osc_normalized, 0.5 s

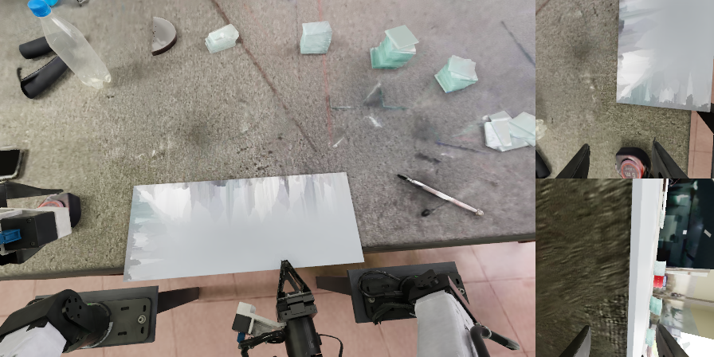R 60 -57 -1, 95 11 -28, 28 1 96, 51. L 159 267 196, 39 -40 -83, -91 -3 -42, 48. Camera 57 -6 541, 36 -5 -93, -8 -100 3

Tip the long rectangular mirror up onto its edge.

[0.063, 0.000, -0.003, 0.002, 0.000, -0.005, -0.13, -0.011, 0.002, 0.011, 0.000, -0.019, -0.024, -0.04]
